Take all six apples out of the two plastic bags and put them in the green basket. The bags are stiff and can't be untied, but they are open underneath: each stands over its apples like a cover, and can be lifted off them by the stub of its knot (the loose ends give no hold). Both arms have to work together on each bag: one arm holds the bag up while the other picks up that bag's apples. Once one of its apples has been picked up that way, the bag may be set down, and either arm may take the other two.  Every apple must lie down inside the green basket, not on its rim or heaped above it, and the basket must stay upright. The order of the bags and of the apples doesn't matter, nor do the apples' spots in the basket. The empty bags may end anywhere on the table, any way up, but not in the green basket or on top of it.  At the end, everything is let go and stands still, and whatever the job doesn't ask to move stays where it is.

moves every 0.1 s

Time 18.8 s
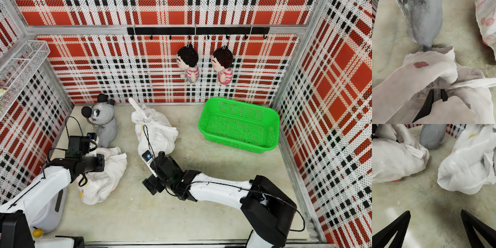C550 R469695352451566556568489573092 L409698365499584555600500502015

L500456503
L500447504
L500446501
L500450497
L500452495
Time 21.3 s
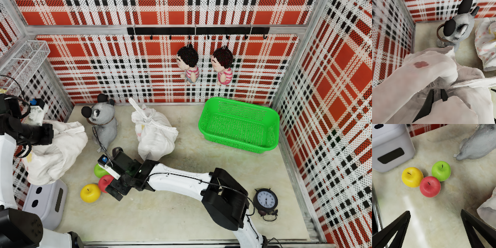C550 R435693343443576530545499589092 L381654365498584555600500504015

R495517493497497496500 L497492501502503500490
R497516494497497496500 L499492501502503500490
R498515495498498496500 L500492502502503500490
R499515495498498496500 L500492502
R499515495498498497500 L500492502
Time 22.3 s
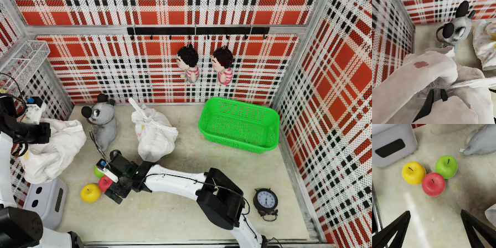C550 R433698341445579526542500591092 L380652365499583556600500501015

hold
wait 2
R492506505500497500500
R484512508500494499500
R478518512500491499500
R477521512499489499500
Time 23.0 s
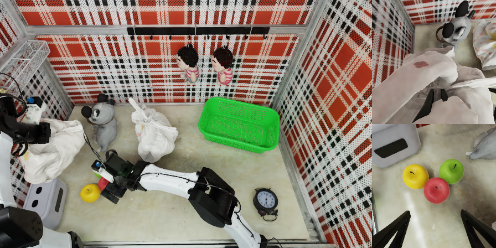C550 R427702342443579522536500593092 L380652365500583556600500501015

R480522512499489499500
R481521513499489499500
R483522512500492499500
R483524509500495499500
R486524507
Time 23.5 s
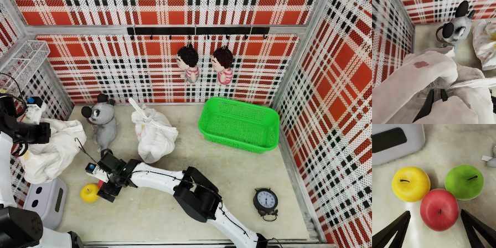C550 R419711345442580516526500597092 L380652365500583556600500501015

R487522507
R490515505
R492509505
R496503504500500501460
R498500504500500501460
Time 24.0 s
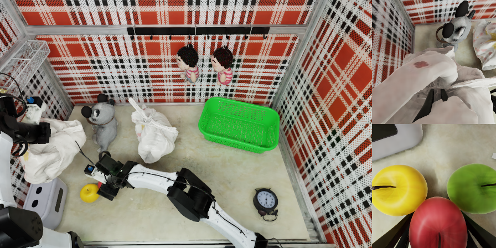C550 R416717347443580515526500597068 L380652365500583556600500501015

R500500503500500501477
R500500503500500501490
R500500503500500501490
R500500502499500501490
R504487502
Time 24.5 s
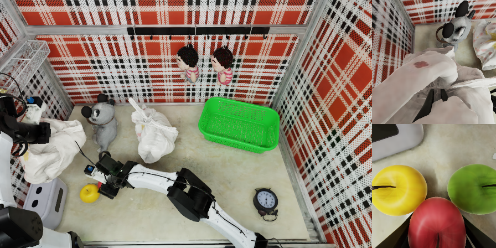C550 R415717346442580515525500597062 L380652365500583556600500501015

R508474502
R517458504
R525442506
R533435510501503501490
R537436512502505502490
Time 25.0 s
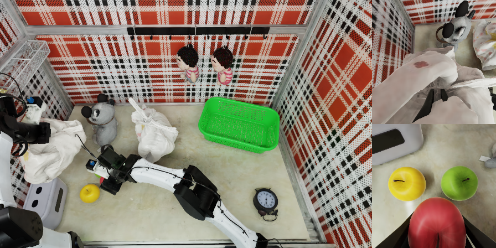C550 R421706348443581514526501597062 L380652365500583556600500501015

R542451512501508501490
R545466512501511500490
R548476513500513499490
R547477516501516500490
R546472520502517502490
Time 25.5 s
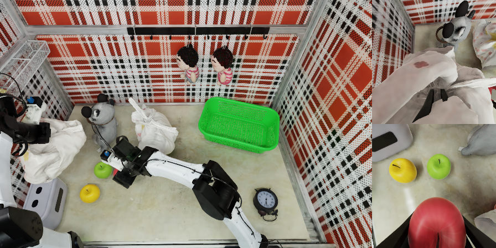C550 R437699351447583519536502593062 L380652365500583556600500501015

R546468522503518503490
R544468522504517504490
R544469521504518504490
R545471520504518503490
R545473519503517503490
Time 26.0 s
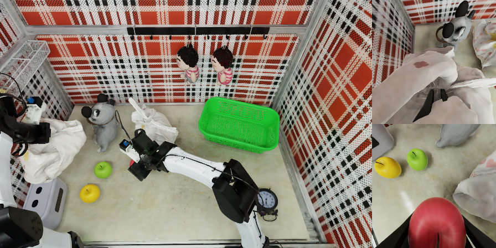C550 R453693357450582529552501586062 L380652365500583556600500501015

R546473520503517503490
R548474520503518502490
R547476518503517502490
R548477517503517501490
R550478515502517501490
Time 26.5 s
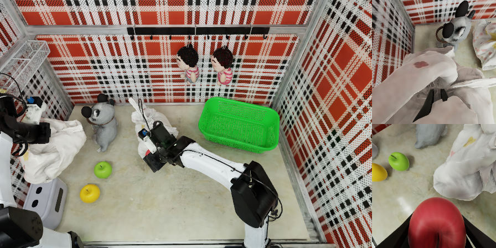C550 R469687364455581538566501575062 L380652365500583556600500501015

R550479514502517500490
R551480514502517500490
R552481513502517500490
R551483512501517499490
R552483512501517499490
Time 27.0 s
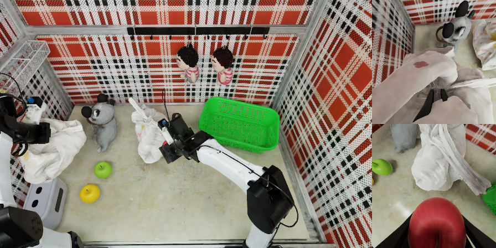C550 R485682371462580547578501562062 L380652365500583556600500501015

R552483513501517499490
R551485512501517499490
R551486512501517499490
R550487511501517499490
R551488511501517499490
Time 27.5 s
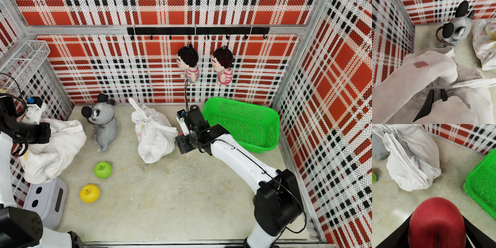C550 R501678378471580553588501547062 L380652365500583556600500501015

R551488512501517499490
R551488513501516499490
R550488514501516499490
R548486516502516500490
R546485518503516500490
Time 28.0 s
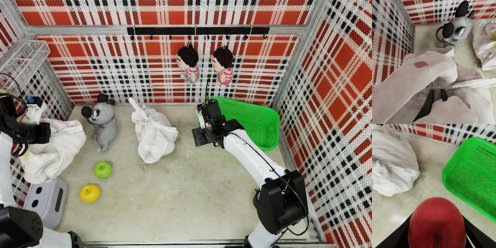C550 R519678385482581556595500530062 L380652365500583556600500501015

R544485520503516500490
R544488522503516500490
R543494524502517499490
R543500524501517499490
R543502524501517499490
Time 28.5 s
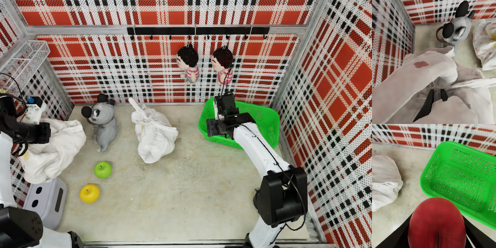C550 R534677394491580559599501513062 L380652365500583556600500501015

R544501524501517499490
R544500525502517499490
R543500526503517499490
R543503524503517499490
R543504524503517499490
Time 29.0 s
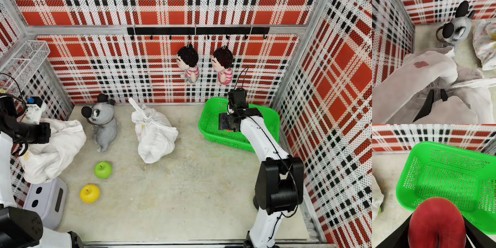C550 R549681403502581558600501496062 L380652365500583556600500501015

R543505524503517499490
R543505525504517499490
R543506525504517498490
R543507524504517498490
R543507524504518498490
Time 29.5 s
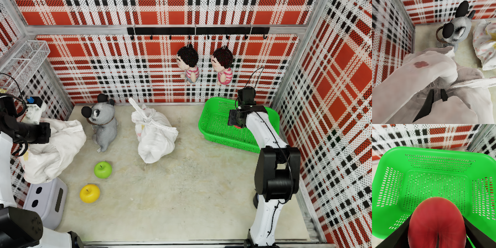C550 R563688412512581557598500479062 L380652365500583556600500501015

R544508523504518498490
R544508522504518498490
R545509521504518498490
R544510521503518498490
R544510521503518498490
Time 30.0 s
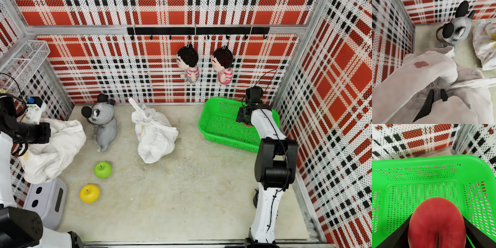C550 R577695420522581554593500462062 L380652365500583556600500501015

R542514519503518498490
R540518516502517498490
R530512509502513498490
R524513508502510498490
R520512506503507498490
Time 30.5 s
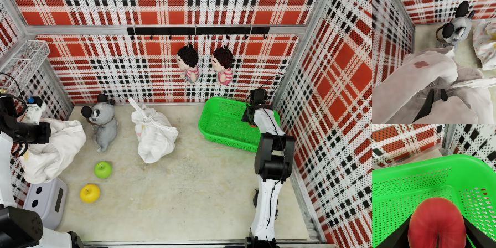C550 R586704425528581551587500451062 L380652365500583556600500501015

R520513509503506497490
R518510506503505497490
R515510504502505497490
R513507503502504497490
R511509501502504497490
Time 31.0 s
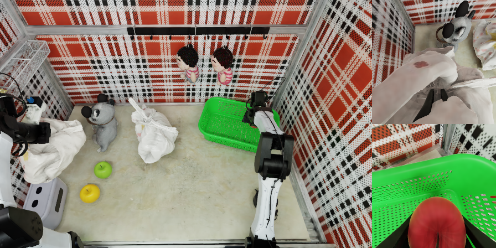C550 R589708428529580553587501450062 L380652365500583556600500501015

R511512499500504498490
R511514497499504498490
R511515497499504498490
R511514497500504498490
R511513497500504498490
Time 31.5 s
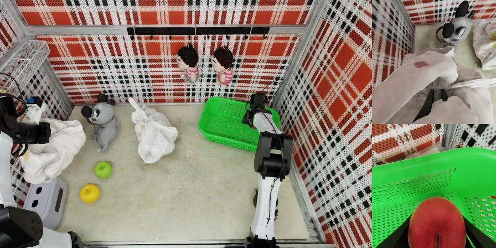C550 R589712429530579553586501450062 L380652365499583556600500501015

R511511496499504498530
R510508496499504498531
R510506496499503498521
R510504495499503498500
R510505495499503498500
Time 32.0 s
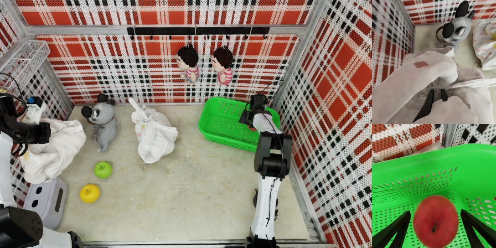C550 R589713429530579553586502449091 L380652365499583556600500501015

R509505495499504498500
R508504495499503498500
R506503496499502498500
R503502498
hold
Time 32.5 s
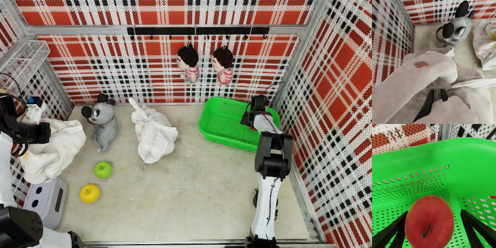C550 R592714428532579552585499448091 L380652365499583556600500501015

hold
hold
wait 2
R498476497
R496453495
R491432491
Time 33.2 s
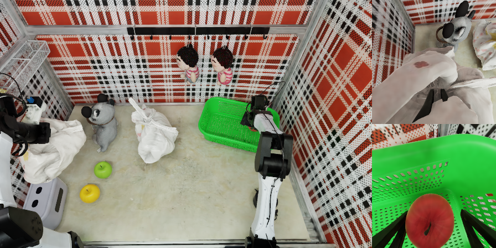C550 R592713427533581549585498447091 L380652365499583556600500501015

R487412491
R488423491504500500500
R480433488504498500500
R472449483502495501500
R462460480501492501500
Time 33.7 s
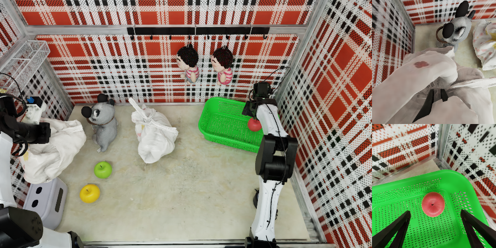C550 R588693425533579552586499448091 L380652365499583556600500501015

R457463478502489501500
R453466477503488501500
R453468479504487502500
R452470482505487502500
R452471484506486502500
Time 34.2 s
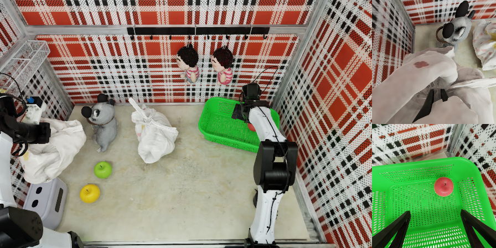C550 R572688416526580554591498459091 L380652365499583556600500501015

R451472484506486502500
R451473483506486502500
R451473483507486502500
R452475482507486502500
R452477482507486503500
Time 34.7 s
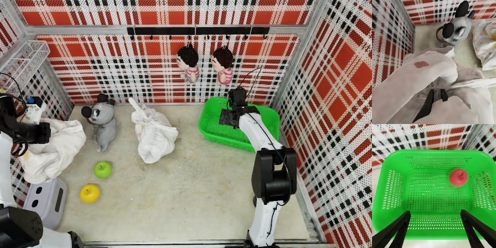C550 R555685408517579558596499473091 L380652365499583556600500501015

R452477482506486503500
R453479481506486503500
R453480480506486503500
R453483479506486503500
R453483479506486503500
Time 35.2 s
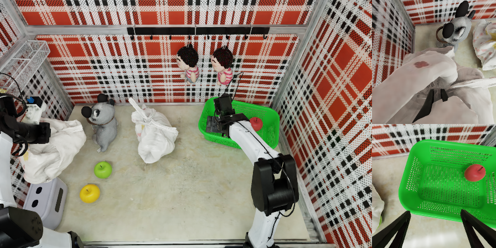C550 R539685401508579561599500487091 L380652365499583556600500501015

R453485479506486503500
R454485479506486504500
R455487478506486504500
R455487478506486504500
R455488478506486504500
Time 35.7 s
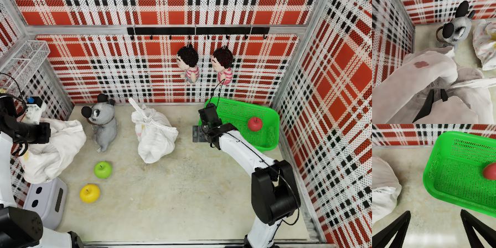C550 R523687392498578563600501503091 L380652365499583556600500501015

R455488478506486504500
R455489478506487504500
R456489478506487504500
R456489478506487504500
R458489478506488504500
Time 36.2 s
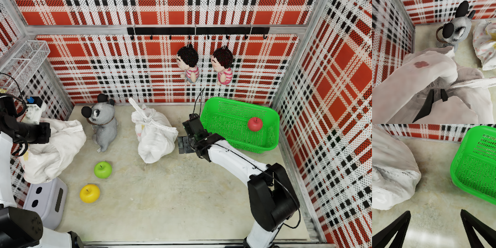C550 R506690383487577563598501519091 L380652365499583556600500501015

R458488478506488504500
R458488478506488504500
R459488478506488504500
R459490478506489504500
R459492478506489504500
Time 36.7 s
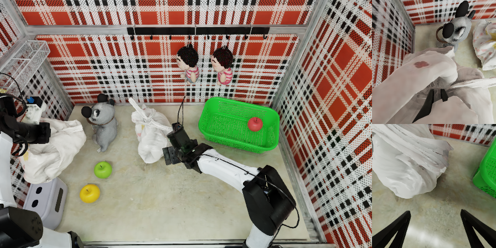C550 R490692374476575562594502534091 L380652365499583556600500501015

R459494478505489504500
R459496478504489504500
R459499479504489503500
R459503478503489502500
R459505478503489501500
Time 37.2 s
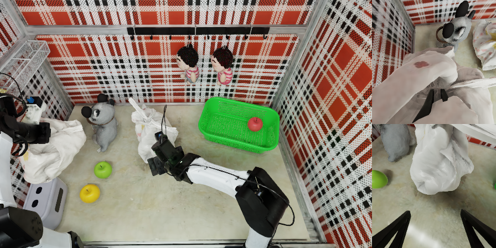C550 R475693365466572560588503547091 L380652365499583556600500501015

R459503478503489502500
R458500479503488502500
R456497479504488503500
R454495480504488504500
R452493480504488504500
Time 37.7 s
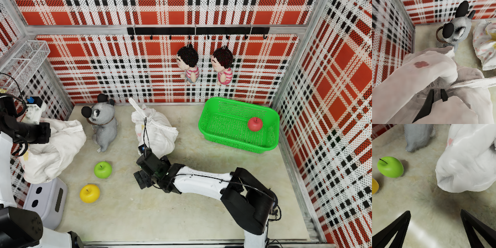C550 R461699356458572555581501559091 L380652365499583556600500501015

R452492480504487504500
R452492479504487504500
R452493478504487504500
R452493477503487505500
R451494477503486505500
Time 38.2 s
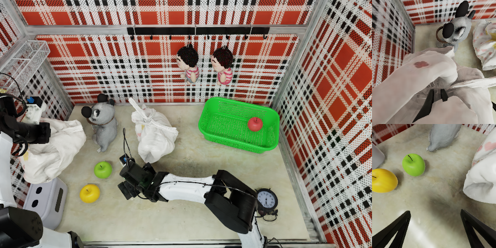C550 R445702348451570551572500569091 L380652365499583556600500501015

R452494476503486504500
R451494475503486504500
R450494474502485504500
R451494473502485504500
R454494475501486504500
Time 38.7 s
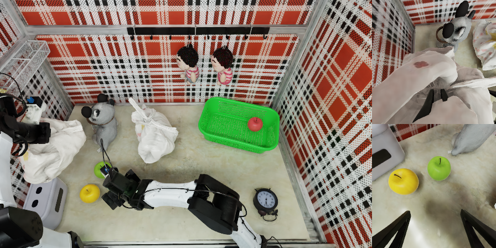C550 R431705341444569546563499578091 L380652365499583556600500501015

R459494477501487504500
R465494479501488504500
R475493484501491503500
R478492485500492503500
R478490486500493503500
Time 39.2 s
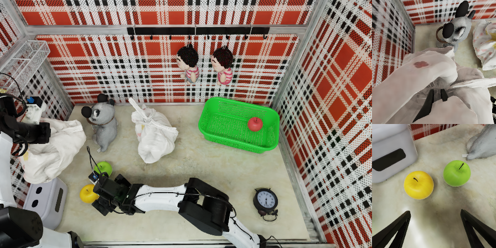C550 R421706336439568541555499583091 L380652365499583556600500501015

R478491486500494503500
R480493485500494502500
R483496485500494501500
R485496486500494501500
R486495487500494501500
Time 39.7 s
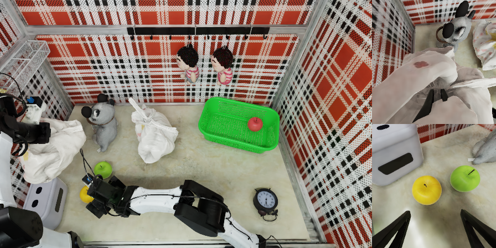C550 R416706334437567540553499585091 L380652365499583556600500501015

R486494487499495501500
R487493488499495501500
R490494489499495501500
R492494490499496501500
R493495491499496501500
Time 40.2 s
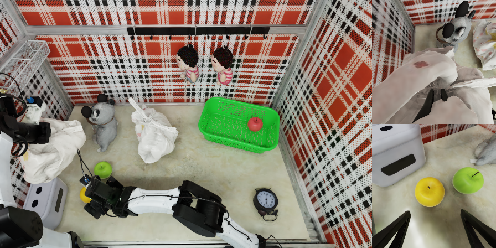C550 R414706333437566540552499585091 L380652365499583556600500501015

R493495491499496501500
R493494491499496501500
R494495491499496501500
R496496493500497501500
R498498497
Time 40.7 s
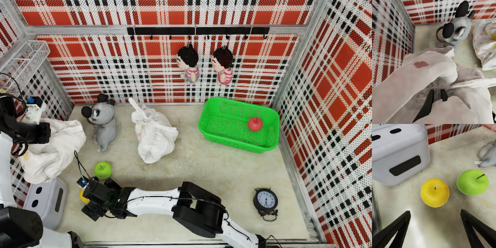C550 R412705331435566537549500587091 L380652365499583556600500501015

hold
hold
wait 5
R491506506
R481514511
R474522515
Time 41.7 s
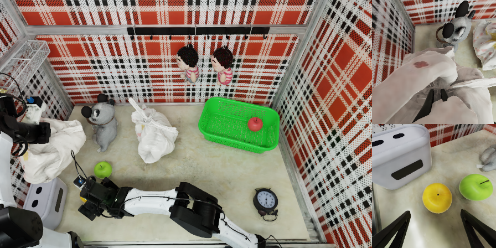C550 R408706332433564537548500588091 L380652365499583556600500501015

R474530517
R481530516
R486525515
R492517511
R495512508
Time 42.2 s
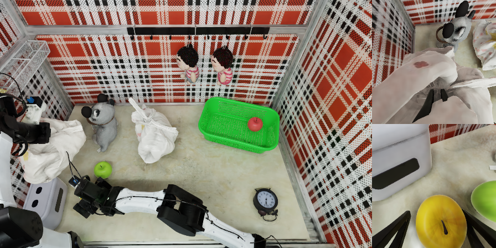C550 R399715336433565537548500588091 L380652365499583556600500501015

R498508505499500498460
R501507504499500498460
R503507504499501498478
R504508504499501498489
R503507504499501499489
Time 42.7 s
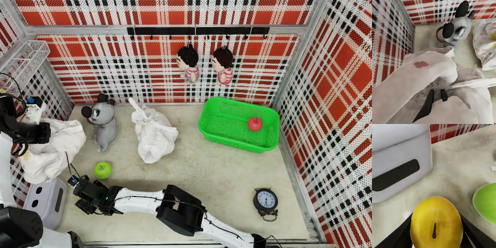C550 R399715336433565536548500588063 L380652365499583556600500501015

R503507504499501499489
R508500501
R513494498
R521483493
R529471488
R536464488
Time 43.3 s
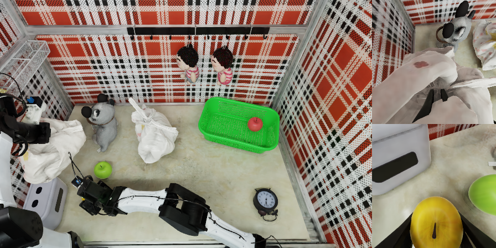C550 R403715335435567536548500588063 L380652365499583556600500501015

R536456491
R536451498501503503490
R537451504501506504490
R539458512500508504490
R542466517500510504490
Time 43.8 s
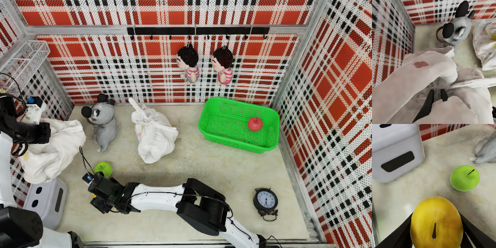C550 R419705335438569537551500586063 L380652365499583556600500501015

R544473519499512503490
R544475520500512503490
R542473519500512504490
R542472519500512504490
R542471520500512504490
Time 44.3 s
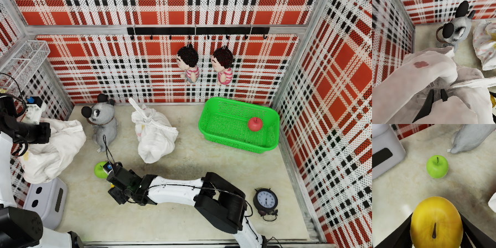C550 R436702342444571542561501579063 L380652365499583556600500501015

R543472520500512504490
R544475518500511503490
R546478517500511502490
R546479516500511501490
R545480516500511501490
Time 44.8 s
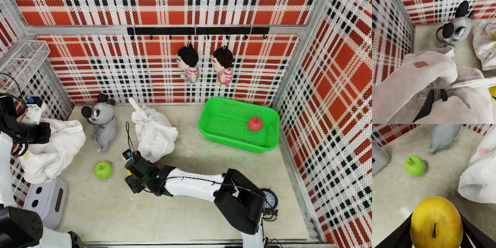C550 R452697351450572548571503570063 L380652365499583556600500501015

R545480516500511501490
R547481516500511501490
R547482515500511501490
R547483514499511501490
R546483514499511501490
